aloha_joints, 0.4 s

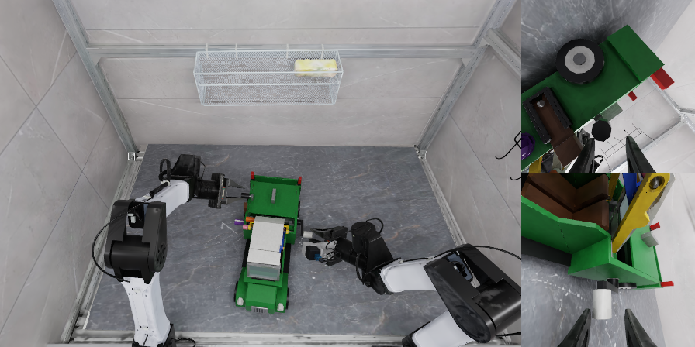R joints 26 91 22 43 -19 -68, 315 -90 85, 62 66 -42, 62 -9 78, 33. L joints -5 114 77 -20 53 -86, 443 132 124, 25 -83 -50, 81 -11 58, 31. Camera -111 65 899, 63 0 -78, 0 -100 0
[-0.094, 1.992, 1.341, -0.344, 0.924, -1.503, 0.33, 0.455, 1.592, 0.383, 0.755, -0.331, -1.187, 0.35]

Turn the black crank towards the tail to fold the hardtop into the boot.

[-0.121, 2.025, 1.327, -0.292, 0.894, -1.534, 0.34, 0.479, 1.675, 0.419, 0.792, -0.314, -1.183, 0.35]
